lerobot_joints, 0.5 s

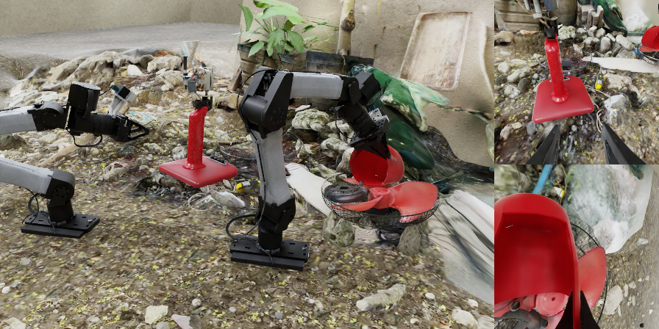R joints -41 79 70 -48 27 -28, 209 -580 210, 7 -65 -75, -39 -71 58, 4. L joints -59 28 32 -24 -16 -6, 169 110 246, 71 -63 -32, -67 -74 0, 46. Camera -841 -418 622, 89 19 -41, 21 -98 0
{"right_j1.pos": -40.7, "right_j2.pos": 78.8, "right_j3.pos": 69.7, "right_j4.pos": -48.3, "right_j5.pos": 26.7, "right_j6.pos": -27.6, "right_grip.pos": 4, "left_j1.pos": -59.2, "left_j2.pos": 27.7, "left_j3.pos": 32.3, "left_j4.pos": -24.0, "left_j5.pos": -16.1, "left_j6.pos": -5.8, "left_grip.pos": 49}

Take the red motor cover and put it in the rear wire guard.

{"right_j1.pos": -41.0, "right_j2.pos": 78.9, "right_j3.pos": 68.8, "right_j4.pos": -47.0, "right_j5.pos": 27.3, "right_j6.pos": -26.3, "right_grip.pos": 0, "left_j1.pos": -59.0, "left_j2.pos": 26.9, "left_j3.pos": 32.8, "left_j4.pos": -24.8, "left_j5.pos": -16.2, "left_j6.pos": -6.6, "left_grip.pos": 49}
